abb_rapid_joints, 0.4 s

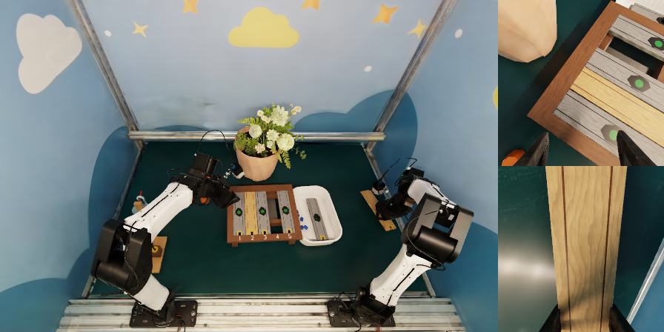R joints -30 109 76 -49 -2 -43, 329 -489 47, 12 -4 -99, 23 -97 7, 43. L joints -20 91 68 -31 24 27, 357 107 153, 36 -55 -75, -82 -58 3, 60. Camera -125 58 890, 64 -1 -77, 0 -100 2
T_ROB_R: MoveAbsJ [-29.6,109.1,75.8,-49.2,-2.0,-43.2], vmax, fine, tool0;
T_ROB_R: g_MoveTo 42.8;
T_ROB_L: MoveAbsJ [-19.5,91.4,67.5,-30.7,23.6,26.6], vmax, fine, tool0;
T_ROB_L: g_MoveTo 60.3;

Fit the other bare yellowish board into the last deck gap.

T_ROB_R: MoveAbsJ [-28.7,106.5,78.1,-53.1,-1.6,-41.7], vmax, fine, tool0;
T_ROB_R: g_MoveTo 0.0;
T_ROB_L: MoveAbsJ [-15.7,96.6,71.3,-30.8,33.5,38.0], vmax, fine, tool0;
T_ROB_L: g_MoveTo 61.2;
